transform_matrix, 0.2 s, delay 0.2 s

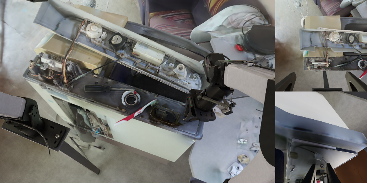R 220 -148 18, -24 25 -94, -90 -43 11, 20. L 268 355 326, 47 0 -88, 2 -100 0, 92. Camera -76 -77 705, 42 16 -89, 36 -93 0
right matrix: 0.374 -0.895 -0.242 0.220 -0.866 -0.430 0.255 -0.148 -0.332 0.115 -0.936 0.018; gripper: 0.020
left matrix: 0.880 0.016 0.474 0.268 0.016 -1.000 0.004 0.355 0.474 0.004 -0.880 0.326; gripper: 0.092

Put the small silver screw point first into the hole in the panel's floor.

right matrix: 0.371 -0.894 -0.250 0.218 -0.869 -0.429 0.246 -0.149 -0.327 0.126 -0.936 0.019; gripper: 0.011
left matrix: 0.880 0.016 0.475 0.268 0.016 -1.000 0.004 0.355 0.475 0.004 -0.880 0.326
